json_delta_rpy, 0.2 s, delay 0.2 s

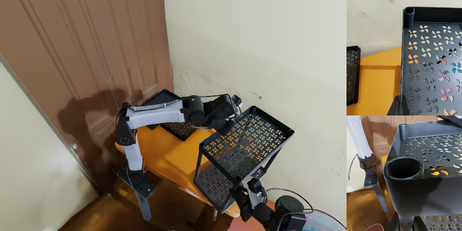R 134 -91 245, 25 93 -27, 97 -26 0, 17. L 326 51 322, 74 -20 -65, -25 -97 1, 3. Camera -221 -104 908, 54 44 -72, 63 -78 0

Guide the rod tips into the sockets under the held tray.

{"right": {"grip": 0.17}, "left": {"position": {"x": 0.1, "y": -0.3, "z": 0.0}, "grip": 0.00}}
